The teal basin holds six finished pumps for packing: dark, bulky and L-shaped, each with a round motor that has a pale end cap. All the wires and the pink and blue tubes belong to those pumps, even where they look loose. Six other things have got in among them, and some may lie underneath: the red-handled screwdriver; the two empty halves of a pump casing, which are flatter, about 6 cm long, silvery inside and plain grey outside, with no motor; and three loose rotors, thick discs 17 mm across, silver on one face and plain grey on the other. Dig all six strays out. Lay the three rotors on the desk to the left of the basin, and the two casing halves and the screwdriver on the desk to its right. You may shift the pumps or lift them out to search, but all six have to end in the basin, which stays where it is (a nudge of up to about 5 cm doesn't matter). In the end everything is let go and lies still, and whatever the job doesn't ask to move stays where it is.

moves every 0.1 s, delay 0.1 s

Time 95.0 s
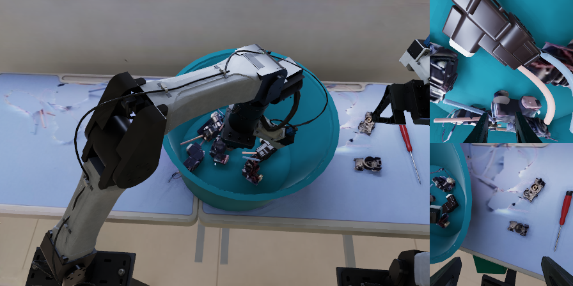C563 R580639332472593522596527510091 L506671340481598506480502402031

L493514498498499502500
L493514498
L494514498
L494513498498500503500
L494513499
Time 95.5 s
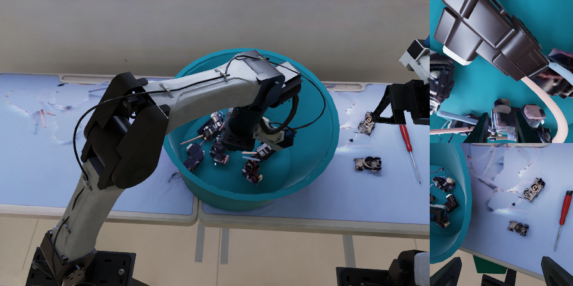C563 R580639332472593522596527510091 L506674340481598506480502402031

L495515500
L494516499498500503500
L493515498498500503500
L492515497497500504500
L492513498497500503500
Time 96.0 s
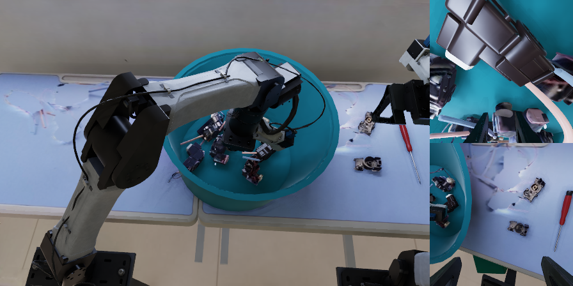C563 R580639332472594521596527510091 L506675340482598507480503402031

L493512498497500503500
L493512498497500503500
L493511498498500503500
L494511499498500503500
L495509500498500503500
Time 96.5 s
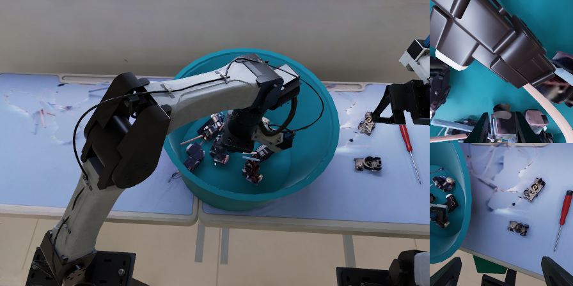C563 R580639332472594521596527510091 L505676340481598506479502402031

L497507500
L498507499
L500506499
L500504500
L501502500
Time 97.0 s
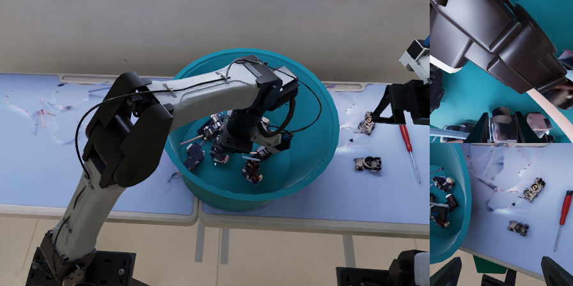C563 R580639332472594521596527510091 L504678340480598505479501402031

hold
L502498500
L502498500
L502498501
L502498501
L502498501
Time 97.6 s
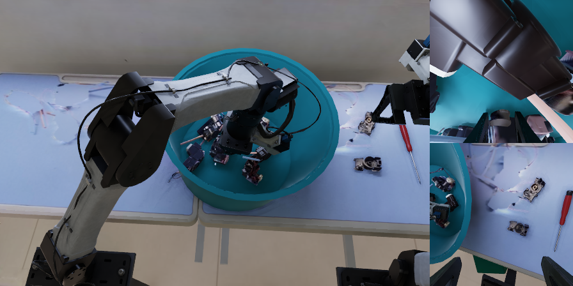C563 R580639332472594521596527510091 L504678340479598505479500402031

L502499501
hold
hold
hold
hold
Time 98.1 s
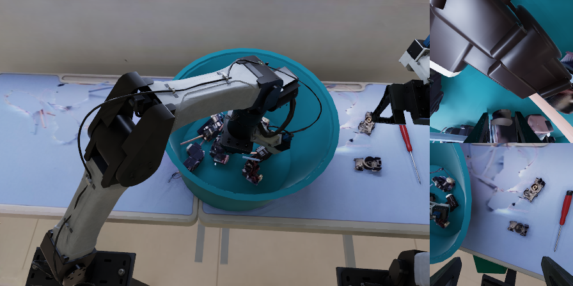C563 R580639332472594521596527510091 L505678340480598505479501402031

L500500500500500499469
L500500500500500499469
L500500499500500500485
L499500499500500500485
L500500500500500500485
L501494499
L504488499
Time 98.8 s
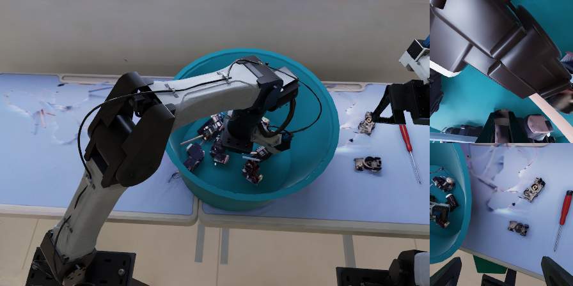C563 R580639332472594521596527510091 L504678340479598505479501402016

L505478500
L507473501
L505466500502495497490
L505460500503491496490
L496452500504480492490
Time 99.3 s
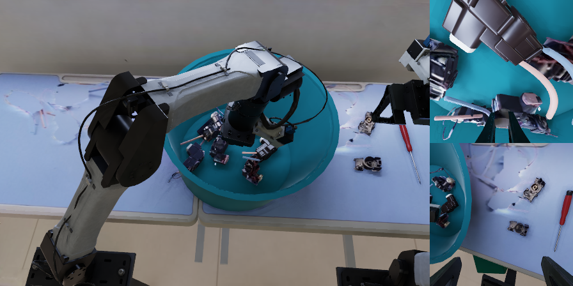C563 R580639332472594521596527510091 L504669340478597504481499402016

L489445502505471488490
L471446502505462486490
L456447506505456484490
L448458503503457486490
L451470500501460488490
